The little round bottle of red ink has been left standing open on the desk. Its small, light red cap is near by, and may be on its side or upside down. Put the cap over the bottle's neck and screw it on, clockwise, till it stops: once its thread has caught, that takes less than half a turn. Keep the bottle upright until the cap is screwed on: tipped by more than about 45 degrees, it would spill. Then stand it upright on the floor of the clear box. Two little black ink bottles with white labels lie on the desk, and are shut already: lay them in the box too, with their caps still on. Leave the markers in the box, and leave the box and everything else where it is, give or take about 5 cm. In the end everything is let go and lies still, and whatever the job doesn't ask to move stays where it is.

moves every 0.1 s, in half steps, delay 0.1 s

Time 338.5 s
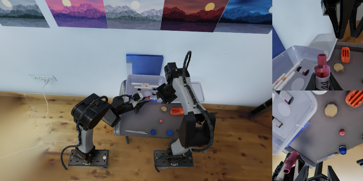C557 R533691351479598501563514424031 L515694361593505537537511408021

R520618459513450465500 L500468494511506495490
R509620458510456470500 L506470490511508495490
R505604459502468479500 L506472492511506495490
R504588462496476485500 L504474493509506495490
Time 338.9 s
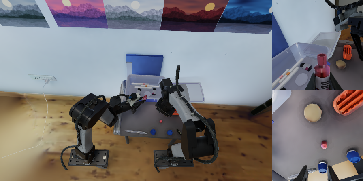C557 R537707341493600500579505439031 L513694362592505538537511408021

R503552482498486492500 L503476495509504495490
R502532493500490494500 L503482497508502498490
R501518498499494496500 L502492499
R501518496497494497500
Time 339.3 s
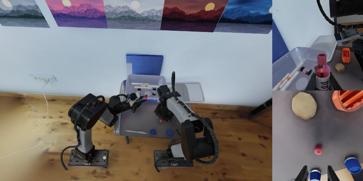C557 R537716337498600499584501446031 L513691361593501536536513408021

R501518489495494497500
R501518489495496497500
R501516489495496497500
R500512492495498497500
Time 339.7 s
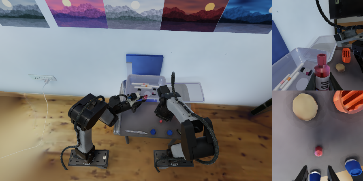C557 R538717337498600499585501447031 L513691361593501536535514408021

R499508496
R499504498
hold
hold
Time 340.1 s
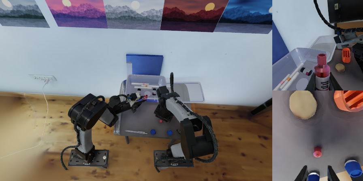C557 R538718336499600498585500448032 L513691361593501536535515408021

hold
R496526509504500501500
R495550520511500501500
R496558509504500501500
R501548502500500500500
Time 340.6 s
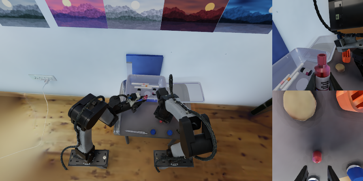C557 R538723336500600497585499448032 L513691360593501536535515408021

R498522507
R498508509
R498500509
R500500506
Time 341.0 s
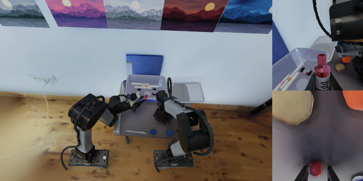C557 R538728335500600497585499448032 L513691360593501536535515408021

R499500502502500501495
R501500502502500499495
R500500500500500500492
R501498502500500500492
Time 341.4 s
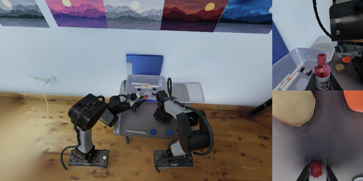C557 R538728336500600498585499448026 L513691360593501536535515408021

R499498502500500500492
R499498502502500499492
R499498502500500500492
R501498502500500500493
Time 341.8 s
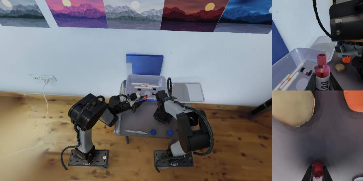C557 R538728336500600498585499448017 L513691360593501536535515408021

R501498502500502500495
R499498502501502502495
R499498502502500501506
hold
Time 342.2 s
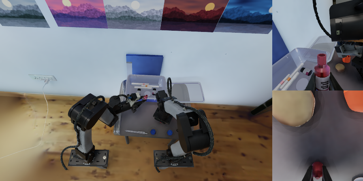C557 R538728336500600498585499448016 L513691360593501536535515408021

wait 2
R503472482492498500500
R508446462483494499500
R510408464482472503500
R512384468483450507500
R518374482487420514500
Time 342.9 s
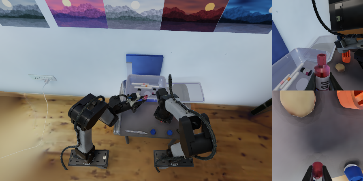C557 R538719335500600496589498454016 L514691361593501536535515408021

R522374490490398517500
R526388497495386520500 L521496515503484497490
R527402499500378521500 L541494528509468495490
R525418501502376522500 L571496521511464495490
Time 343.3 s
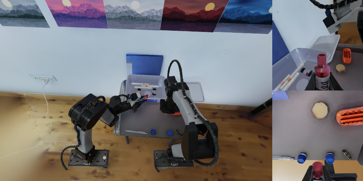C557 R542699339496600497600504495016 L516691361593501538537515408021

R524426504504374522500 L580498517513462494490
R521438509508374523500 L583496506513462494490
R522444510512374521500 L583496499512462492490
R521452515519372522500 L591496484510468493490
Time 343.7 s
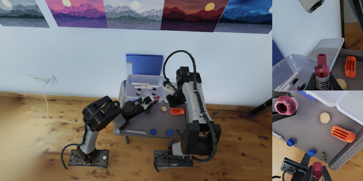C557 R549687344490599500587509549016 L533692359588498548547519414021

R518456520524372520500 L601498473509476493490
R519468524528380517500 L588490481507484494490
R519476524529388515500 L573488492505490495490
R509498518520416513500 L534496509501490498490
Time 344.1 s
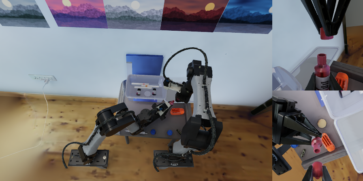C557 R554681348484599504552505585016 L550691352585492552552521417021

R501516512513442511500 L507508517501490502490
R491518505507464510500 L494516514499492504490
R490514503503480510500 L493516510499494504490
R492508500501490510500 L494514510
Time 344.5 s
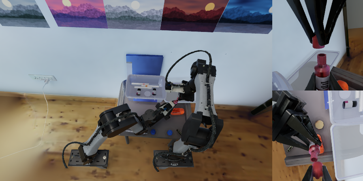C557 R557681351480598507519497598016 L555689352584489554555521419021

R491508498499496511500 L494514508
R491508498497498511500 L495512505
R491508496496500509500 L497506503
R493508496496500507500
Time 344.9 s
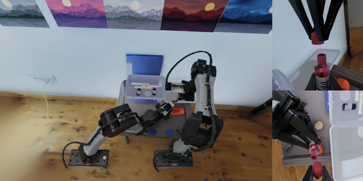C557 R557681352479597508516495599016 L555690352583491555556521420021

R495506495495500505500
R497502497
R497500497
R499498496
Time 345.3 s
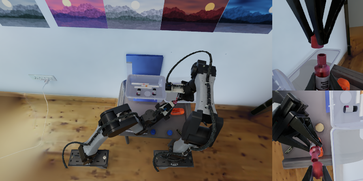C557 R556682352476597507516497599016 L555691352583491555556522420021

R499498496
R499498496
hold
hold
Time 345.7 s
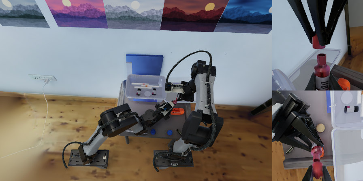C557 R556682351475597506516498599016 L554691353583491555556522420021

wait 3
R502506499501500502500
R502516499
R502516499
R501512502
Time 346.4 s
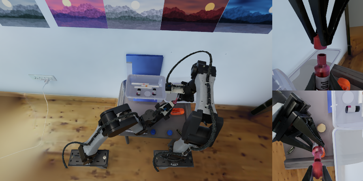C557 R556682350475597505516499599016 L554691353583491555556522420021

R502504506
R502504506
R502504506
R502504506
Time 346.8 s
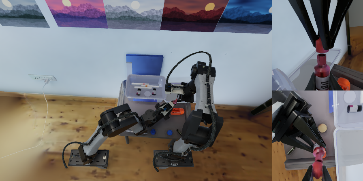C557 R556684350475597504517500599016 L554691352583491555556522420021

R501502504
hold
hold
hold
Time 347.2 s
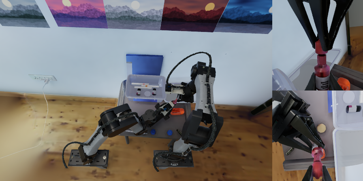C557 R556684351475597505516499599016 L554691352583491555556522420021

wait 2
R498502499499500502500
R497504497
R496508499
R496512499
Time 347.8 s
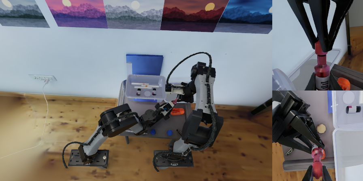C557 R556685351474596505516499599016 L554691352583491555556522420021

R494514502
R494514502
R494516502
R494518502
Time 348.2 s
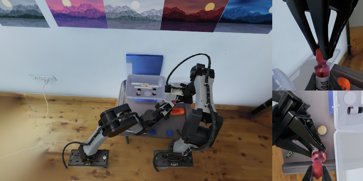C557 R555687351472596505516500599016 L554691352583491555556522420021

R496516501
R496514501 L502494499
R496508501491524498500 L502488501
R496506501484550501500 L502486501
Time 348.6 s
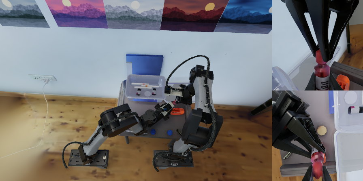C557 R555689351472596506516499599016 L554693352583494555555522420021

R496504499476570503500 L502486499503500495490
R496504499474582503500 L502486499
R496504499472586504500 L502488499
R496504499472590504500 L502488501
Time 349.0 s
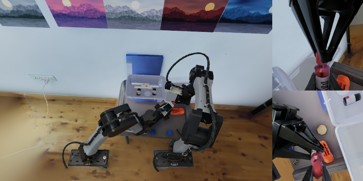C557 R555689351472596505545508589016 L554692352583493555555522420021

R496504499472592504500 L502488501
R496502499472592504500 L502490499
R496502499472592504500 L502490501
R496504499470592504500 L502492501
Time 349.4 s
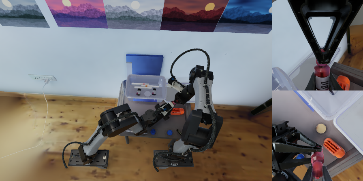C557 R554689351472596505574518565016 L554692352583493555556522420021

R496504499470592504500 L502492499
R496506499470592504500 L502494499
R496506499470592504500 L502494499
R496506499470592504500 L502494499
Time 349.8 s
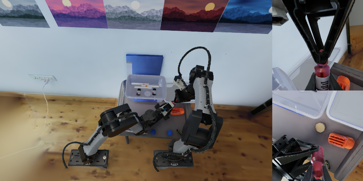C557 R554689351471596505594527520016 L554692352583492555556522420021

R496506501470594504500 L502494499
R496506501470594504500 L502496499
R496506499470594504500 L500496500
R494508500468596505500 L501496502
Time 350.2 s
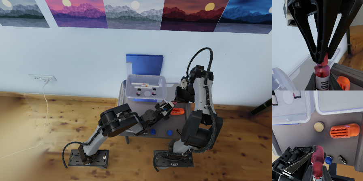C557 R554689351471595506593530477016 L554692352583492555556522420021

R494508500469598507500 L501496502
R494508502467600507500
R496508501474576505500
R496508499482550503500
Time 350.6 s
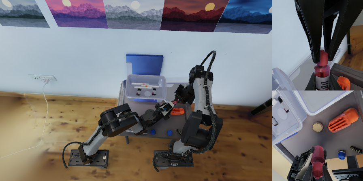C557 R554689351471595506577527442017 L554692353583492555556522420021

R496508499488530501500
R496508499492518500500
R496508499492514500500
R496508499494510500500
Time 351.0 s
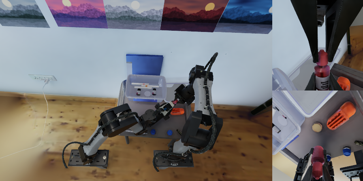C557 R554689352470595507565525428016 L554691353583492555556522420021

R496508499494508500500
R496506499496504499500
R497506497
R497504497
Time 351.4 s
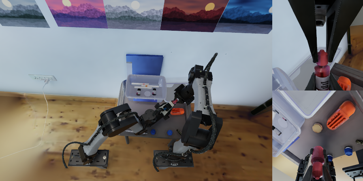C557 R554689352471596507562524425016 L554692353583492556556522420021

R496504495 L499496498
R498504494 L500494500
R498504494 L500496500
R498502494 L499496498
R498502494 L499494498
R498502494 L499494498
R498502494 L500496500
R498502494 L500494500
R498500494483544505500 L500496500
R498498494469590509500 L500496500
R500496494462618511500 L500496500
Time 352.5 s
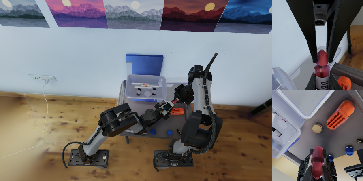C557 R554689352472596507560523423016 L554692353583493556556522420021

R501492496460626512500 L500494500
R501490498462624511500 L500494500
R502490499463624508500 L498494501
R504490499463624508500 L499494502
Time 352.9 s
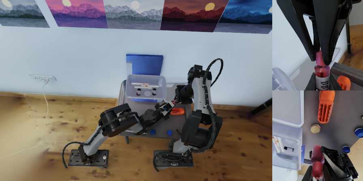C557 R554689352471595506512510401017 L554692353583493555555522420021

R504490501465622508500 L499494502
R504492501469608507500 L499496502
R504492501473594506500 L497496503
R506492500480566504500 L497496503
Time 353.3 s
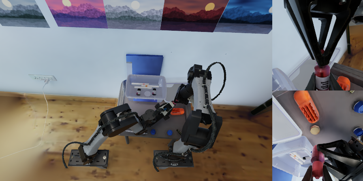C557 R554689352471595507454492412016 L554692353583492555555523420021

R506490498488540501500 L497498503
R506490498492522500500 L499498502499500498520
R506492498496514499500 L498498501499500498520
R506492498498508499500 L480506487498500501514
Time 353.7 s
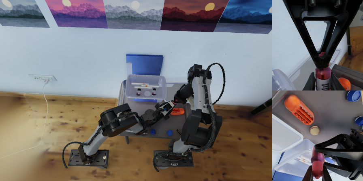C557 R553689352470595505437484424016 L554688353582487555557522420032

R510486507505504496500 L460546470492502515500
R512486507507502494500 L435566460484500525500
R517488510508500491500 L420572460480500533500
R504476513511478488500 L410582468471498546500
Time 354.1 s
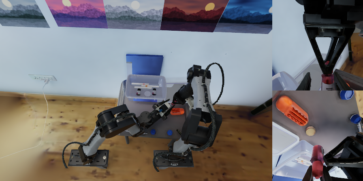C557 R552690351468595503435481426016 L548685349581484556558521421040

R490464517513456486500 L407596474464498556500
R463464538520416482500 L422588481467498551500
R439476549521384479500 L437584489471498546500
R423494559519364478500 L461598488474502541500
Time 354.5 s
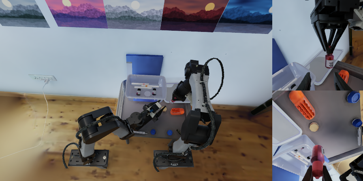C557 R550684354475597503453491412016 L535679346580491559560519422040

R422502564519358478500 L478610490476504540500
R423506566519356478500 L487614489478504540500
R422510564519354480500 L490610488479504537500
R421514566517354481500 L490606488479506535500
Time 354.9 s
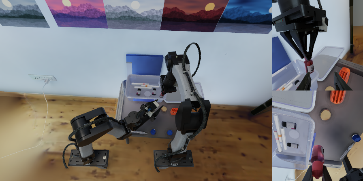C557 R535684364484599497520500402016 L532679347579494560560519423040

R421518566515352481500 L490604488481506535500
R418526571515360481500 L491596490482504532500
R416532570514368484500 L495578491485504527500
R425552573520400490500 L500560494487504520500
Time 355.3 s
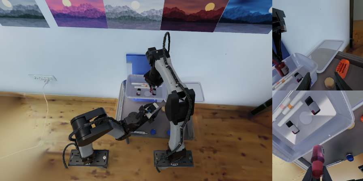C557 R520687374495600496578502438016 L531686346580502560559520422040

R437570578524430497500 L501546496492504515500
R463596560521460500500 L499530496494502510500
R481618549517478501500 L499514498497500505500
R492616529508486500500
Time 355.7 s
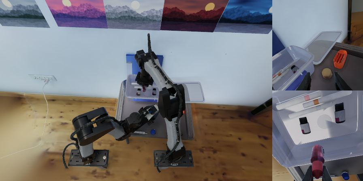C557 R512699379498600499594501467016 L531692345580511559556521420040

R496600522506490500500 L500494500
R493568525509492502500 L501492502
R494550523509494504500 L501492502
R493538521507494502500 L501492502
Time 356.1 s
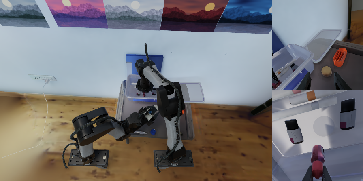C557 R513713378500600496595499470016 L531693345580513559556521420040

R496538514505494503500 L501492502
R495530512502494501500 L500492500
R497526511502494501500 L500492500
R496518514504494501500 L501492502
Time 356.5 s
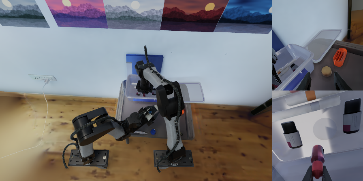C557 R513716378500600497595499470016 L531693345580513559556521420040

R496514514505496503500 L501492502
R496514514505496503500 L502494499
R495514512505496503500 L502494499
R496512509 L500496500
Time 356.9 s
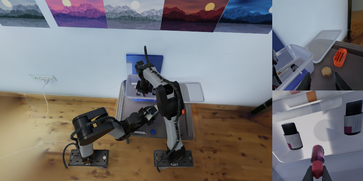C557 R513716379500600498595499470016 L531693345580512559556521420040

R498510507 L501496502
R497506505
R496502501
R498502501
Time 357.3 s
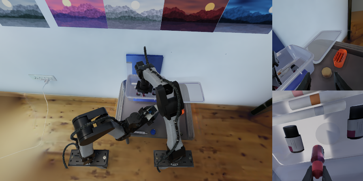C557 R512718380499600499596500472016 L531693345580511559556521420040

hold
R498502501500500500518
R498500501500500500518
R499500498498500501512
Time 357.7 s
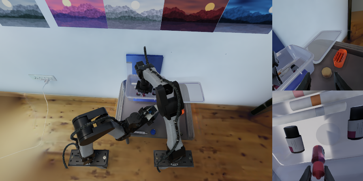C557 R512718380499600499596501472027 L531693345580511559556521420040

R501498498
R504478486493500498500
R507460475489500497500
R509432473488500495500
